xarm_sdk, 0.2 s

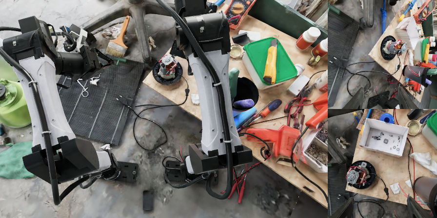R 313 -124 320, 44 -15 -88, -36 -93 -3, 73. L 285 138 283, 39 -62 -69, 10 -71 70, 46. Camera -43 -43 842, 33 0 -94, 3 -100 1
right.set_servo_cartesian([313.3, -124.1, 319.7, -178.3, -27.8, -21.9])
right.set_gripper_position(672)
left.set_servo_cartesian([285.2, 138.0, 282.8, 134.5, -12.1, 20.3])
left.set_gripper_position(422)

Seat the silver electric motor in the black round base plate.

right.set_servo_cartesian([312.8, -124.8, 321.3, -177.8, -28.2, -22.3])
right.set_gripper_position(685)
